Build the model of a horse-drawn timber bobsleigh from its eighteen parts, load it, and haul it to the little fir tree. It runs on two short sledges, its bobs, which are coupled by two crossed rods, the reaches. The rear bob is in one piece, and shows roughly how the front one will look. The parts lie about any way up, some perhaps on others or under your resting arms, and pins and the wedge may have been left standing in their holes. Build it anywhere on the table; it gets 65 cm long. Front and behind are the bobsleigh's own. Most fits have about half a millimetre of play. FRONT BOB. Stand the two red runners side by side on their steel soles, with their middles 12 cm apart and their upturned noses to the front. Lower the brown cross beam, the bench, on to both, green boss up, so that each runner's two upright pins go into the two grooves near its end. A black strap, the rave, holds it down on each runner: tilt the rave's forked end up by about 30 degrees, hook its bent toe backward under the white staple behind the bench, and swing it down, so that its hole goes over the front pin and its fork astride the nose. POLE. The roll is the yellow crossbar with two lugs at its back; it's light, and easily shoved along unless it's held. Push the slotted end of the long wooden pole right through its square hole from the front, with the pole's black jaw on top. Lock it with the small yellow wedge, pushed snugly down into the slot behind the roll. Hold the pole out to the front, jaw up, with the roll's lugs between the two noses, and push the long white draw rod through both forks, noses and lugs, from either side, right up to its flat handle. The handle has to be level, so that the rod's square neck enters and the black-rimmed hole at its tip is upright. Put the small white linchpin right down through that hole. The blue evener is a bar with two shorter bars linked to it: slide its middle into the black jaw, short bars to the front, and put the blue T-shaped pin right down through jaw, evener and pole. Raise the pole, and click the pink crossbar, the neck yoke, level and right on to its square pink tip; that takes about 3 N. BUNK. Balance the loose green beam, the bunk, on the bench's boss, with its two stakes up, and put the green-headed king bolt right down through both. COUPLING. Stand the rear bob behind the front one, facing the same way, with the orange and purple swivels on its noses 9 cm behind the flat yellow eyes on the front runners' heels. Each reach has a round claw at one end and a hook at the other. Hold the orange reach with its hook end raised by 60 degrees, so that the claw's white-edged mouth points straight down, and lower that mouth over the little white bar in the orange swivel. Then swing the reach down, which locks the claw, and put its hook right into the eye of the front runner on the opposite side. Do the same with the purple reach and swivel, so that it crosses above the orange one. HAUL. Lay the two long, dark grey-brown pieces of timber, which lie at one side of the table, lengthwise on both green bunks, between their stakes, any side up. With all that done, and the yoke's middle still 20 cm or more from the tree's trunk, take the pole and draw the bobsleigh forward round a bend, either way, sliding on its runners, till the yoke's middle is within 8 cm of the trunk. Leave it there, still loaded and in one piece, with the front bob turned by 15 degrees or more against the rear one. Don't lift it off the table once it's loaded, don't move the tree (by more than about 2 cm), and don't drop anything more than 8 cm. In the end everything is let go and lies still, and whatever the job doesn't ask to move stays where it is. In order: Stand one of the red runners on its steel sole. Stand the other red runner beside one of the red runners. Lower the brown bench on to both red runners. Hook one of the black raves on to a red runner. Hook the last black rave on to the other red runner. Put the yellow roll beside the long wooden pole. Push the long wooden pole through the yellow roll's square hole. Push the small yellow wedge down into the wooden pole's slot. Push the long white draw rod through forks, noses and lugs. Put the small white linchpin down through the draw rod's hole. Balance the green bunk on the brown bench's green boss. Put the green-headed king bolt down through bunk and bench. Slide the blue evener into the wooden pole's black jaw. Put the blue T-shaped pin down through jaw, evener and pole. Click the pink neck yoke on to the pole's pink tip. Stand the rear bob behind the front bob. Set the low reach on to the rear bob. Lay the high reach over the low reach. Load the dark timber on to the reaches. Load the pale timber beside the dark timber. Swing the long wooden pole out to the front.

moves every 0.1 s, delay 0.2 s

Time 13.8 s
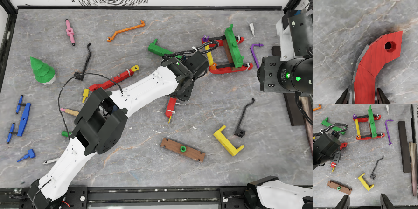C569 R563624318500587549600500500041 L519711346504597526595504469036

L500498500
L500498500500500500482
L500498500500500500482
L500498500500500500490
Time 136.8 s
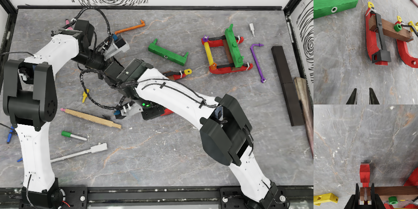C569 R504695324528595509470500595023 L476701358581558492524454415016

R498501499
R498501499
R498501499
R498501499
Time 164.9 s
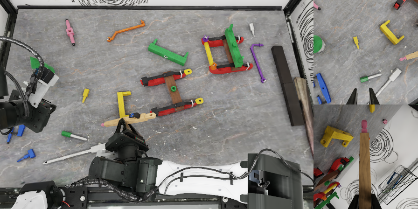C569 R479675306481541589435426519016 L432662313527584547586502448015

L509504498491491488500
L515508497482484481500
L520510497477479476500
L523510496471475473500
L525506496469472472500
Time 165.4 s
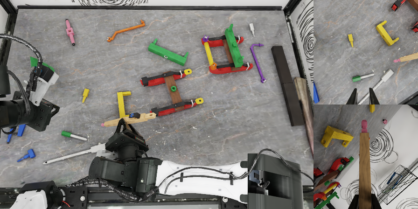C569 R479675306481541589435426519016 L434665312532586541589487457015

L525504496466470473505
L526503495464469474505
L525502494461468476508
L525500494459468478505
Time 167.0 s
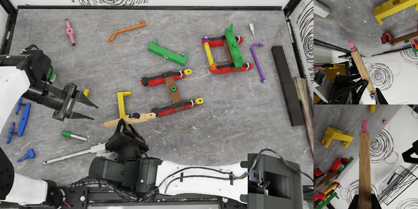C569 R479675306480541589435426519016 L458674311578561485529487595031

L516501491486495498500
L509501492489496498500
L503497496492496498500
L501497495494497499500
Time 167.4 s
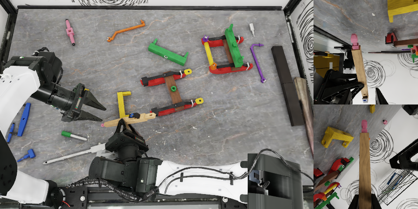C569 R479675306480541589435426519016 L464675310580556480523502597031

L501497494494497499500
L500497494494498499500
L500497494495498499500
L500497495496499499500
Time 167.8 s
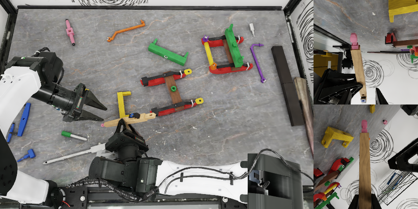C569 R479675306480541589435426519016 L464675311581556480521503598031

L500498496496499499500
L499498497
L499499498
hold
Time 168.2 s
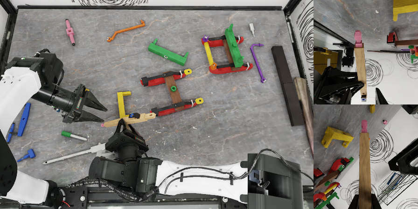C569 R479675306480541589435426519016 L464675310581554479520506598031

hold
hold
hold
L508506500500499501500
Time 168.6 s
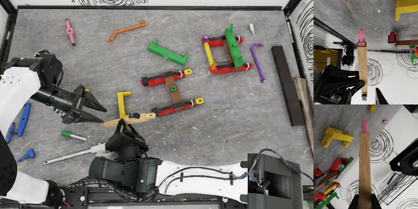C569 R479675306480541589435426519016 L464674309582554479520508598031

L515511500500498502500
L521514499
L524514500502500501500
L520511502503499500500
L516510503503499499500
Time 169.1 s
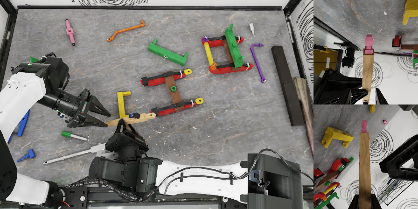C569 R479675306480541589435426519016 L468678306581555477519511597031

L511505505504499499500
L507501507504499499500
L505499508504500499500
L504499506504500499500
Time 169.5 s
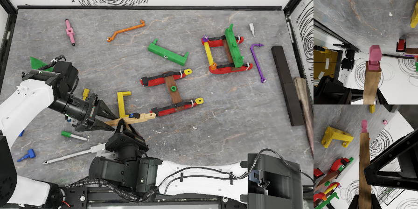C569 R479675306480541589435426519016 L472681305581555477519513597031

L504499506504500499500
L504499505504501499500
L503499504503501499500
L502499503502500500492
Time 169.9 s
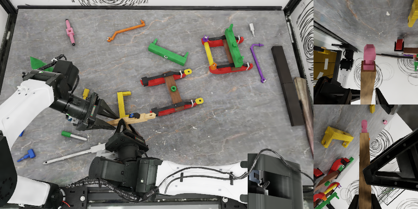C569 R479675306480541589435426519016 L472681306581555478519511598031

L501499503502500500492
L501499502
hold
hold
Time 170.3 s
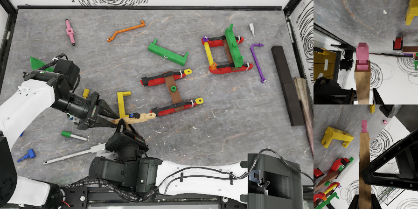C569 R479675306480541589435426519016 L473681307581555479519509598024

hold
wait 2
L499500500500500500484
L499500500500500500484
L500500500500500500493
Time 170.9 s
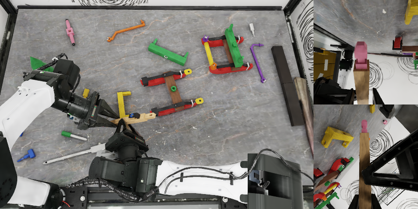C569 R479675306480541589435426519016 L473681307581555479519509598020

L499500501500500500495
L499500501500500500495
L500500501500500500495
hold
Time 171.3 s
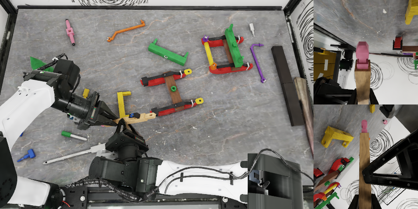C569 R479675306480541589435426519016 L473681307581555479519509598014

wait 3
R500500500500500500514
R500500500500500500512
R500500500500500500510
L499501499
L499502498
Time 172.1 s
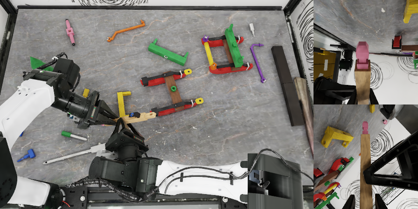C569 R479675306480541589435426519027 L473680307581555480519508598014

L499502498
L500502498
L500502498
L491512504501498506490
L481521510503496512490
L469532518504494520490
L460540524506492525490
L446547529506489532490
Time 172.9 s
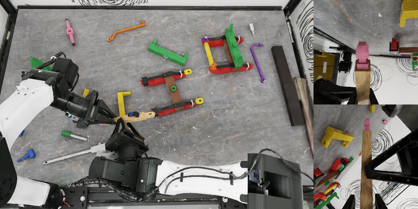C569 R479675306480541589435426519027 L471682309579559482517508598014

L435549533507487536490
L425549534506485539490
L419547533505483540490
L425540528505485536490
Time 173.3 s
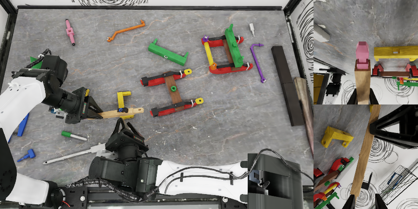C569 R479675306480541589435426519027 L456693317562578493505505600014

L432533525505486532490
L453531515503490523490
L469532506500493516490
L482525501499496510490
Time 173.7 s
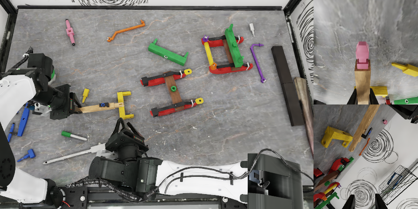C569 R479675306480541589435426519027 L437703324536593503490501599014

L487516502500497507490
L489507504502497505490
L490506503502498505490
L491506502501498505490
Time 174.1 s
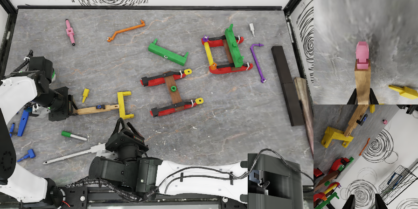C569 R479675306480541589435426519027 L433709324529596503487501599014

L492505501501498505490
L493504501500498504490
L495503500
L497501501
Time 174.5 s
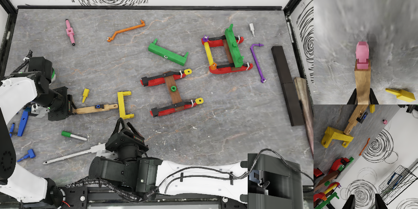C569 R479675306480541589435426519027 L432710325526596504486500599014

hold
hold
hold
R505498488498500499500
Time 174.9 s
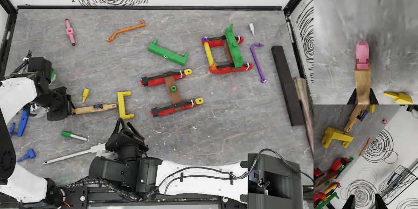C569 R479675306480541589435426519027 L430711325524597504485499599014

R509497475497500498500
R505502473489500498500
R500504477482501500500
R492520505468508503500
R489540527457513503500
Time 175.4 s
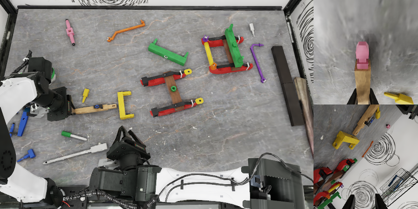C569 R480676300480546587433429522027 L430711325524597504485500599014

R493558542449517503509
R499567540445518503509
R503561529443518508505
R501550522444518512500
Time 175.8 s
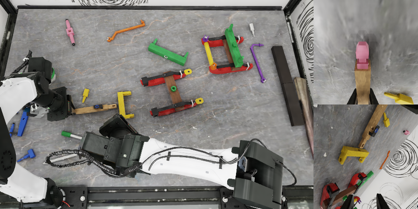C569 R476683312487573567444438556033 L430711325524597504485500599014

R502538519448519515500
R502531518451519517500
R503530515458517515500
R502531512464515514500
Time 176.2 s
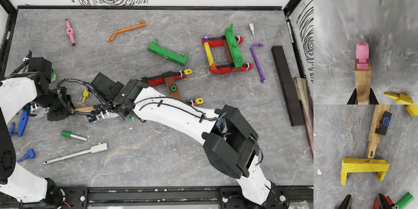C569 R477697328486595529467468589035 L430711325524597504485500599014

R498533497474509509500
R494535485482503504500
R492524482488500502500
R492517483491499502500
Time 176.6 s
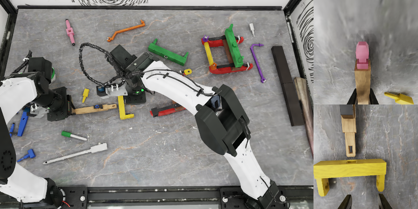C569 R480705337478597506486491599035 L430711325525597504485500599014

R495513486492500501500
R498512488493500500500
R498511489493500500500
R499511489493500499500
